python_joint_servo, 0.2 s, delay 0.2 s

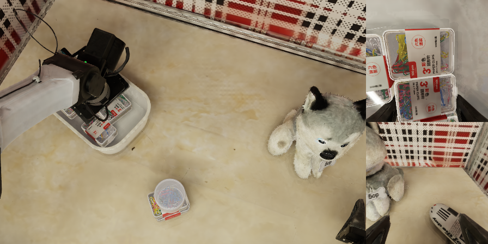R joints 2 91 16 63 3 -2, 381 -303 113, 98 -3 -21, -2 -100 4, 90. L joints -4 122 86 -36 -14 -65, 468 312 27, 31 22 -92, 86 -47 18, 71. Camera 150 -1 782, 39 14 -91, 33 -94 0
right.servo_j([0.033, 1.589, 0.277, 1.101, 0.058, -0.027])
right.gripper.move(0.090)
left.servo_j([-0.072, 2.125, 1.504, -0.637, -0.250, -1.142])
left.gripper.move(0.071)

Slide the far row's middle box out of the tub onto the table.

left.servo_j([-0.075, 2.066, 1.621, -0.818, -0.253, -1.154])
left.gripper.move(0.058)
